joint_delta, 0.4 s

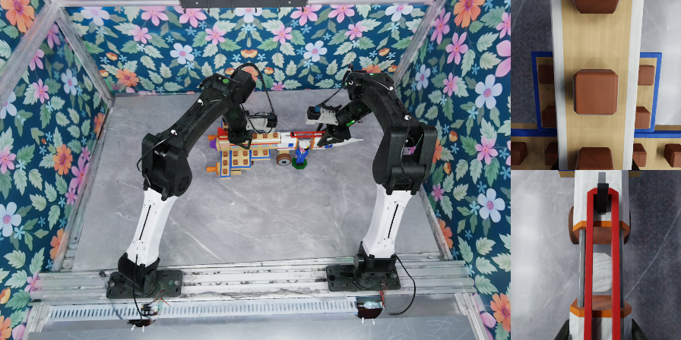R joints -1 119 107 -77 -33 -91, 404 -218 148, -1 54 -84, 100 2 0, 41. L joints -32 135 136 -80 13 57, 402 15 138, 0 -27 -96, -100 -1 0, 33. Camera -148 10 877, 51 -2 -86, -3 -100 1

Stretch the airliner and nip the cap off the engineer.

R493497501504510517459 L510494535462475500467
